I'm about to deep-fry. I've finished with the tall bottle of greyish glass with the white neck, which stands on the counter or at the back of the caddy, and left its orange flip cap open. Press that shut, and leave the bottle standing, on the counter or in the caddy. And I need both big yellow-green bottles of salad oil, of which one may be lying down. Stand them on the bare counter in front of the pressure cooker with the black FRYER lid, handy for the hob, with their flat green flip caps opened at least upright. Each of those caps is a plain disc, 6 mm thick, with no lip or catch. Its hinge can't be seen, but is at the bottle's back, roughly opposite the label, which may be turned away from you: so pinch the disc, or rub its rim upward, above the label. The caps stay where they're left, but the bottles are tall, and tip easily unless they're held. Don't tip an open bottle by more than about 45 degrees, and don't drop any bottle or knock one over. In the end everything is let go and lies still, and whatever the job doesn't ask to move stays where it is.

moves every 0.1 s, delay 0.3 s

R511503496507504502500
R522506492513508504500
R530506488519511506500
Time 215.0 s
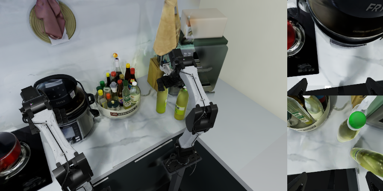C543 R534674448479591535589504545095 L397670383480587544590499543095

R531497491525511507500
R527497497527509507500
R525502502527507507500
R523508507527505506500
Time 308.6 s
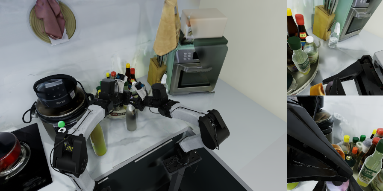C543 R478684439410526534535501594031 L483673441555540574584477451000

R500503499 L498502499
R501503500
R501503500
R501503500
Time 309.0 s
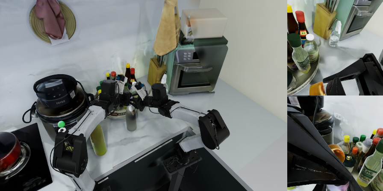C543 R478684439409526534535501594031 L483675440554541574584476452000

R501503500
R501503500
R501503500
R500503500
R500503500
R500502500 L499490495501500501500
R500502500 L499481491501500502500
R501502500 L494473491501501503500
R500502500 L491466494502502503500
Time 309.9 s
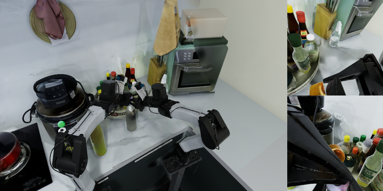C543 R478684438409526534535501594031 L482675440553541574585476453000

R500502500 L481471500503502504500
R500502500 L473482502502502504500
R500502500 L469496505500503505500
R500502500 L473500505500504504500
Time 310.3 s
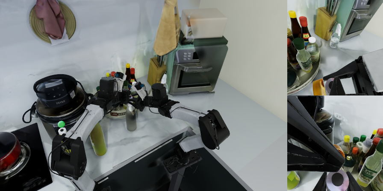C543 R478684438409526534535500594031 L480668439552540575586478453000

R500502500 L482500505501506503500
R500502500 L493507504501506503500
R500502500 L500512504500506502500
R501502500 L503516504500505502500
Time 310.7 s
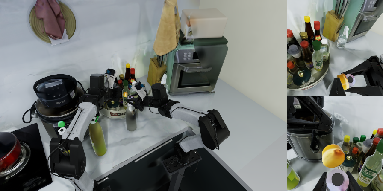C543 R478684438409526534535500594031 L469665440548541577588482455000

L502519504500504502500
R500502500 L501515505500504501500
R500502500 L503510505501504501500
L505507505502503501500
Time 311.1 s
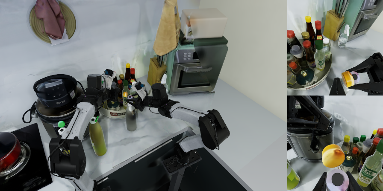C543 R478684438409526534535500594031 L468667440549542576587484453000

L507511504501503502500
L508513504501503502500
L507509504501503502500
L505506505501502502500
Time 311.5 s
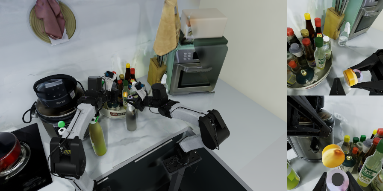C543 R478684438409526534535500594031 L467670440549542576587485452000

L503503505
L503503505
L503503505
L504503504
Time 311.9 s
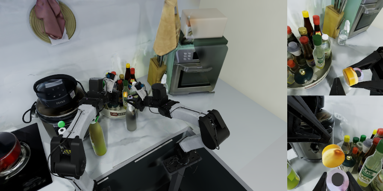C543 R478684438409526534535500594031 L468671440549543576586486452000

L503503504
L502503504
L501501503
L501498501
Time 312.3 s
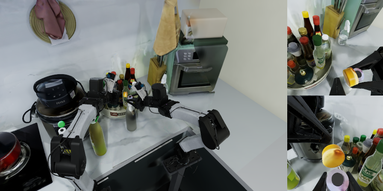C543 R478684438409526534535501594031 L469672440549543576586487451000

L501496500
L501496500
L501496500
L501496500
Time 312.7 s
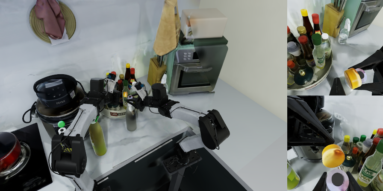C543 R478684438409526534535501594031 L469673441549544575586487451000

L501497500
L501498500
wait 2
L504499499
L507500499
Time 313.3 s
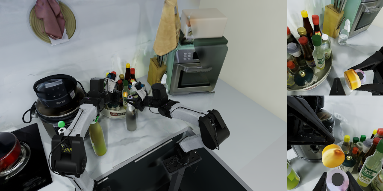C543 R478684438409526534535500594031 L469673441550543575586487451000

L510499499
L509499500
L506498501
L508497500
L510496499
L511497498
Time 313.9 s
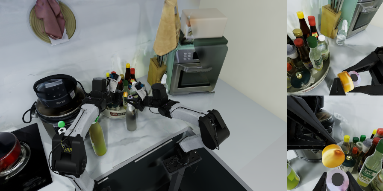C543 R478684438410526534535501594031 L472672441550543575585488449000

L511498498
L512500497
L513501497
L513503497
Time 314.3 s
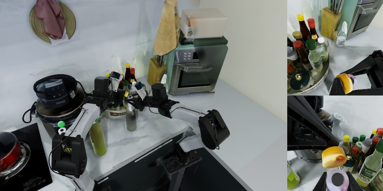C543 R478684439410526534536501593031 L474670441549542576586489450000

L512505497
L511507498
L509509498
L508511499497499499500
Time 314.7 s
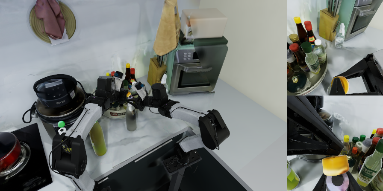C543 R478684439410526534536501593031 L478669441550541576586489450000

L506514499497499499500
L503518500497498500500
L500519500496498500500
L498521500496497501500
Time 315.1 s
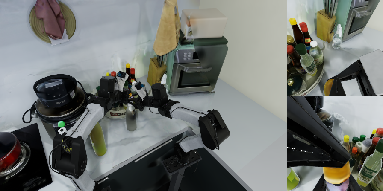C543 R478684439410526534536501593031 L482668440552540576585489448000

L497525500495497501500
L497525500495497501500
L496525499494497501500
L496524498493497502500
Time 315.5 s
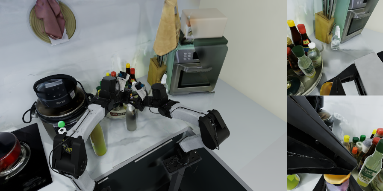C543 R478684439410526534535501594031 L483668440552538576584489447000

L496525498493497502500
L495525497493497502500
L495525497493497502500
L495523497492498502500
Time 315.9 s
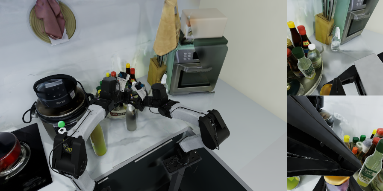C543 R478684439410526534535501594031 L484668440553537577584489447000

L495520497493498502500
L496515498494498502500
L497512498495499501500
L497512498496499501500
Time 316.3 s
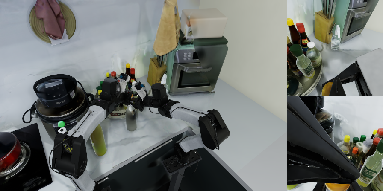C543 R478684438409526534535500594031 L484670440552538576584488448000

L497512498496499501500
L498512498496499501500
L498510499496499501500
L498510498496499502500
L498510498496499502500
